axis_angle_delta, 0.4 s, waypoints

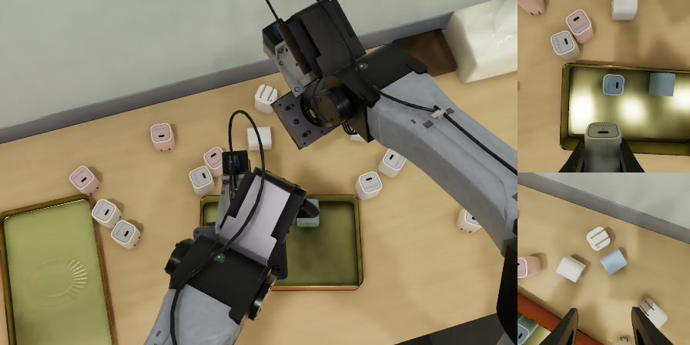R 418 -112 108, 36 9 -93, 32 -95 4, 52. L 269 17 105, 36 -10 -93, -21 -98 2, 29. Camera 111 41 838, 31 -9 -95, -28 -96 0

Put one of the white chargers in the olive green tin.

right position: 4.9 0.2 -2.0; rotation: 0.00 0.05 1.00 32.3; gripper: 5.3
left position: 1.5 -0.4 -2.5; rotation: 0.36 0.29 -0.89 4.3; gripper: 1.9
